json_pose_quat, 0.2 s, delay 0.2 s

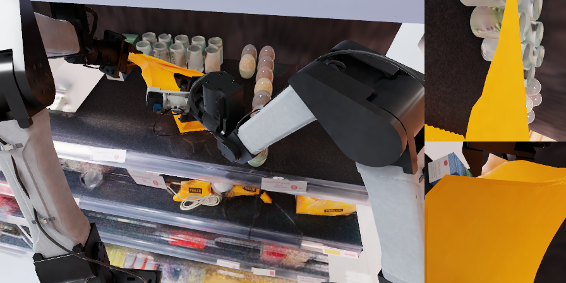R 414 157 165, 77 64 -3, 26 -27 93, 34. L 534 286 157, 72 -45 -53, 45 -28 85, 29. Camera -95 29 549, 65 6 -76, 7 -100 -2
{"right": {"position": [0.414, 0.157, 0.165], "rotation": [0.171, 0.422, 0.581, 0.675], "gripper": 0.034}, "left": {"position": [0.534, 0.286, 0.157], "rotation": [0.422, 0.766, 0.424, 0.235], "gripper": 0.029}}

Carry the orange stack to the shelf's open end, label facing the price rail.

{"right": {"position": [0.381, 0.151, 0.190], "rotation": [0.140, 0.343, 0.640, 0.674], "gripper": 0.000}, "left": {"position": [0.480, 0.297, 0.177], "rotation": [0.449, 0.709, 0.465, 0.283], "gripper": 0.000}}
